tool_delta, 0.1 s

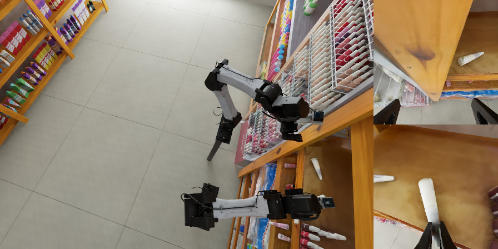R 476 774 -6, 83 56 3, 4 -1 -100, 11. L 479 710 277, 78 58 -25, -31 0 -95, 95. Camera 1019, 0 92 39, 100 0 0

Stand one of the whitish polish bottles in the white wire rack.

R506500500500502500489
